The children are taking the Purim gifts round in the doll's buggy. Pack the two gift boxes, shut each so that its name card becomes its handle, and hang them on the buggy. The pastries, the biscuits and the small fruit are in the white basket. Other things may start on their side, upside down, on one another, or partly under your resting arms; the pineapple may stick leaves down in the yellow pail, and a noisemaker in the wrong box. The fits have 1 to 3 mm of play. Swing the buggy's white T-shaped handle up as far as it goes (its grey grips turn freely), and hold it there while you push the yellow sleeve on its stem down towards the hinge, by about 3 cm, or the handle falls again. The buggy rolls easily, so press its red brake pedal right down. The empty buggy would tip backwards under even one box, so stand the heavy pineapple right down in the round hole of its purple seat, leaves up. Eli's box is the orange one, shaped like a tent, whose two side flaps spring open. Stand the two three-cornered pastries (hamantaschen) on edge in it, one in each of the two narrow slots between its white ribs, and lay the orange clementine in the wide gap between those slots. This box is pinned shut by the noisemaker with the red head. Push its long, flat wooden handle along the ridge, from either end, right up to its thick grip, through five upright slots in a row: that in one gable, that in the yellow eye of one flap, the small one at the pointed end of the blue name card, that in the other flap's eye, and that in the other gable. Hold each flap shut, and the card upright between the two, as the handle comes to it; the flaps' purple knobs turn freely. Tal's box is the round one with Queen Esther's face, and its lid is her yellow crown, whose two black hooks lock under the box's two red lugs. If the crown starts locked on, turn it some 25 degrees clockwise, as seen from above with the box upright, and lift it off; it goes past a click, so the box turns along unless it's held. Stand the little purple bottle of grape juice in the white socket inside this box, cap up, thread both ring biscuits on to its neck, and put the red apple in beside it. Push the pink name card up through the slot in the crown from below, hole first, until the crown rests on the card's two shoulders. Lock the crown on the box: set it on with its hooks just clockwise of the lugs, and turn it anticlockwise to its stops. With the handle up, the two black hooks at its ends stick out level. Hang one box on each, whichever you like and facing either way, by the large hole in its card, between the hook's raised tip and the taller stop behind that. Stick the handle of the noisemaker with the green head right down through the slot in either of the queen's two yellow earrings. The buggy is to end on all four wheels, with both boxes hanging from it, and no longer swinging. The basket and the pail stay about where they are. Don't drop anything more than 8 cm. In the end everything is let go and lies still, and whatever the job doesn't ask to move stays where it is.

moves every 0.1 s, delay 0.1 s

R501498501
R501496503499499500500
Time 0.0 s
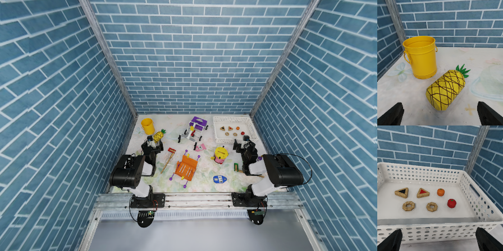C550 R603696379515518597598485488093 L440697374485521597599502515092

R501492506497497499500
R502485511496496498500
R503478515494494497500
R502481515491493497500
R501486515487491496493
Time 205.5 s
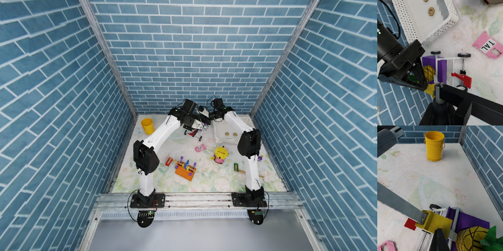C550 R520678406417553513513495599000 L515662383543579544464560429016

R533475488525495501500
R526472490533492503500
R519469494532493503500
R517470497535492503500
R515471499538491503500
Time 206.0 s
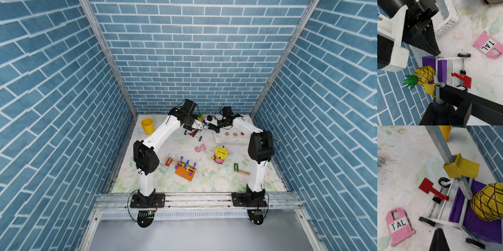C550 R535686397419557516508485598000 L515661383543578544464560429016

R512475494539489502500
R508475495540488501500
R496472497541487501500
R487471497541486500500
R479470499541487499500
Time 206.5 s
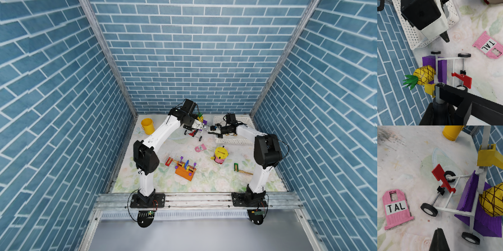C550 R540693389419555521496459591000 L515661383543578545464560429016

R474470500541487498500
R467470502540489496500
R465470506540491495500
R460469512540493495500
R456469517539495496500
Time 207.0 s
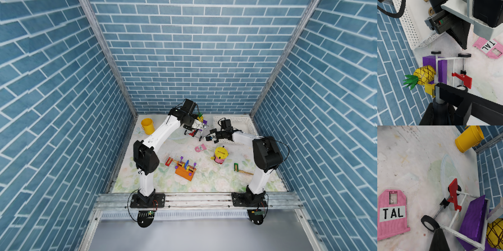C550 R530698384419554523478435572000 L515661383543578545464561429016

R467466520533497498500
R470471523529499500500
R474478525525500500500
R474482525523501501500
R473479523522500502500
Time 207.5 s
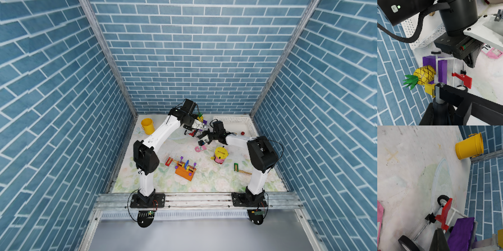C550 R518699385421552532468421552000 L515661383543578545464561429016

R477471522521500503500
R480467523520501504500
R481465523518501505500
R481465521517500505500
R482466520516500505500
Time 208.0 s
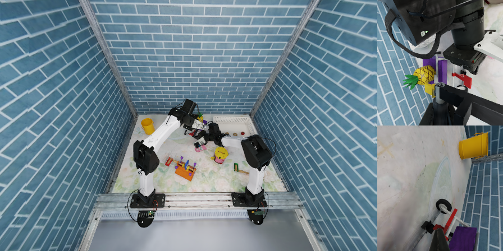C550 R513702387422552536465417544000 L515661383543578545464560429016

R482467519516500505500
R482467518516500505500
R483467517515500506500
R486465517514500506500
R488464516513500506500
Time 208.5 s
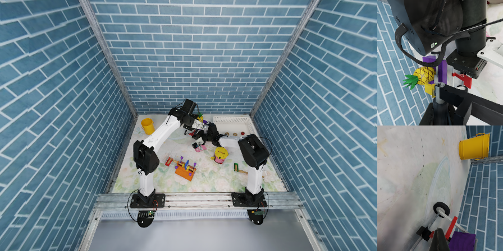C550 R510704388423551538463416539000 L515661383543578545464560429016

R489463516512500506500
R489463515512500507500
R489463515511500507500
R489463514511500507500
R490464514511500506500
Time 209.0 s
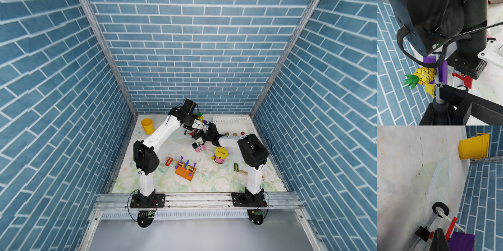C550 R509703389423551538463415538000 L515661384543578545464561429016

R491467512510500506500 L500502498
R492470511510500506500 L500503495
R493472510509500506500 L500505493497501502490
R493472509509500506500 L500505492497502502490
R494473509509500506500 L499506492496502502490
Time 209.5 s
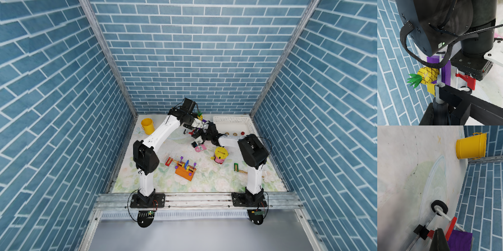C550 R508702390423550539464414537000 L515660386543576548466564431016

R495475509508500506500 L499506493496502502490
R495475509508500505500 L499506493496502501490
R497477509507500505500 L501507493497502501490
R498479508507500504500 L502508493496502501490
R498481507506500504500 L503508492496502500490
